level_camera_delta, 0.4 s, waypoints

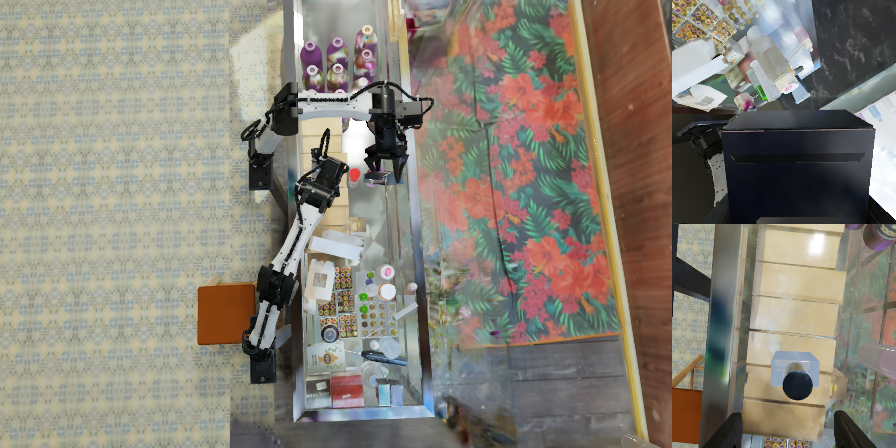R -43 1313 344, -6 91 40, 99 0 15, 53. L 149 1204 333, 10 53 -85, 85 -49 -21, 59. Camera 1454, 0 99 16, 100 0 0

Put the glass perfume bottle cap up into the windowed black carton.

R510499498497504500501 L502496531512471526498
